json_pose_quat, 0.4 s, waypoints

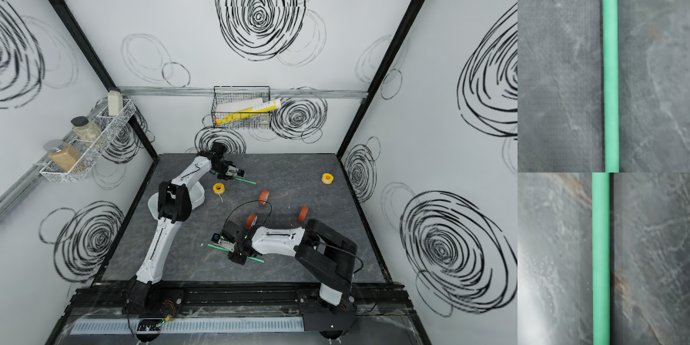R 169 32 18, 10 34 -94, 96 -28 0, 31. L 558 64 35, 25 -47 -85, -87 28 -41, 30. Camera -57 -54 802, 64 -1 -77, -1 -100 1
{"right": {"position": [0.169, 0.032, 0.018], "rotation": [0.106, -0.788, -0.589, -0.143], "gripper": 0.031}, "left": {"position": [0.558, 0.064, 0.035], "rotation": [0.028, 0.533, -0.800, 0.275], "gripper": 0.030}}

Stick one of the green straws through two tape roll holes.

{"right": {"position": [0.170, 0.036, 0.018], "rotation": [0.112, -0.787, -0.588, -0.149], "gripper": 0.030}, "left": {"position": [0.560, 0.064, 0.026], "rotation": [0.026, 0.537, -0.798, 0.273]}}
